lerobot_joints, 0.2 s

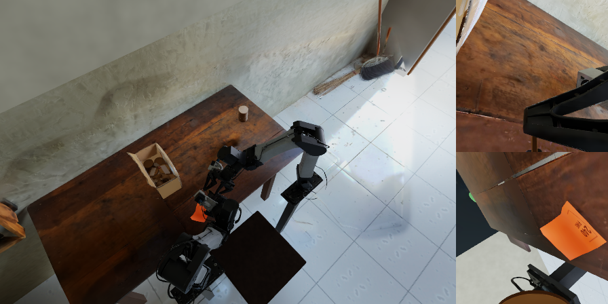R joints 47 94 49 5 -32 87, 226 56 112, 6 83 -55, -41 -48 -77, 70. L joints -71 80 19 30 -50 -59, 222 65 109, 90 -28 -32, -6 -84 54, 2. Camera -175 300 1147, 41 -35 -84, -65 -76 0
{"right_j1.pos": 46.6, "right_j2.pos": 94.4, "right_j3.pos": 48.9, "right_j4.pos": 5.2, "right_j5.pos": -31.8, "right_j6.pos": 87.5, "right_grip.pos": 74, "left_j1.pos": -70.7, "left_j2.pos": 79.6, "left_j3.pos": 19.4, "left_j4.pos": 29.9, "left_j5.pos": -49.9, "left_j6.pos": -59.0, "left_grip.pos": 2}

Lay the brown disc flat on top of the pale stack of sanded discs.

{"right_j1.pos": 46.6, "right_j2.pos": 94.5, "right_j3.pos": 48.9, "right_j4.pos": 5.2, "right_j5.pos": -31.8, "right_j6.pos": 87.5, "right_grip.pos": 44, "left_j1.pos": -70.7, "left_j2.pos": 79.6, "left_j3.pos": 19.4, "left_j4.pos": 29.9, "left_j5.pos": -49.9, "left_j6.pos": -59.0, "left_grip.pos": 0}
